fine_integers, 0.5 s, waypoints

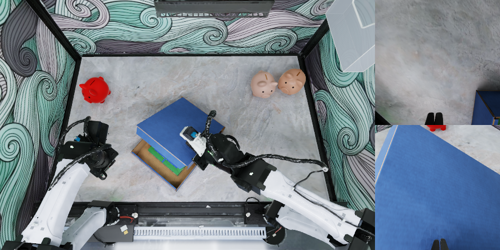R 227 6 209, 47 66 -58, 81 -59 -1, 0. L 189 307 111, 8 11 -99, 81 -59 0, 0. Camera 39 10 893, 35 0 -94, 0 -100 0
22709,590,20861,-22069,-11168,-11254,0,18900,30692,11083,-27408,-13882,-1854,0

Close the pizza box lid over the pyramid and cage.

21595,3828,14920,-23190,-11223,-10431,0,18897,30694,11095,-27416,-13885,-1883,0
